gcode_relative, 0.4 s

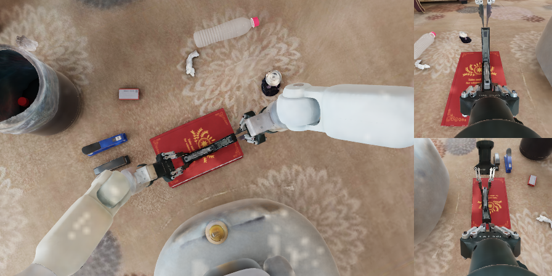R 373 -140 169, -3 39 -92, 100 7 0, 10. L 358 26 66, 5 -70 -71, -100 -8 0, 31. Camera 333 -23 1120, 7 -3 -100, -31 -95 1

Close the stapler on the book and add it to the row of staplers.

T1 G91 G1 X12.1 Y-24.0 Z-5.3 A-3.9 B-0.5 C-1.9 S10.3
T2 G91 G1 X-0.2 Y-0.5 Z0.0 A0.0 B0.0 C0.0 S0.1
